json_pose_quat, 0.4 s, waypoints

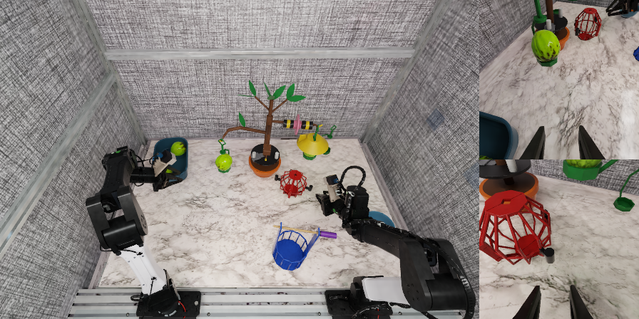R 358 -251 89, 80 28 -52, 35 -94 3, 30. L 385 305 185, 32 -80 -51, -93 -36 -1, 32. Camera -123 70 887, 64 0 -77, 0 -100 -1
{"right": {"position": [0.358, -0.251, 0.089], "rotation": [0.074, -0.857, -0.160, -0.483], "gripper": 0.030}, "left": {"position": [0.385, 0.305, 0.185], "rotation": [0.275, 0.716, -0.492, 0.413], "gripper": 0.032}}

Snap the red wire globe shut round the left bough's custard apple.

{"right": {"position": [0.371, -0.238, 0.090], "rotation": [0.086, -0.848, -0.176, -0.492], "gripper": 0.031}, "left": {"position": [0.385, 0.305, 0.188], "rotation": [0.283, 0.713, -0.487, 0.418]}}
